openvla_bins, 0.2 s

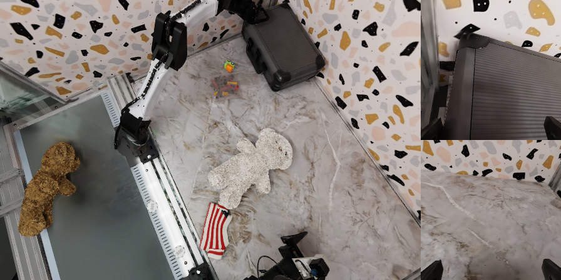R 314 336 594, 87 -33 37, 46 83 -32, 93. L 200 -510 784, 88 -1 47, 32 74 -59, 93. Camera 750, 0 -25 -97

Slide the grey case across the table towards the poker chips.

128 128 128 128 128 128 255 140 148 126 125 116 133 255
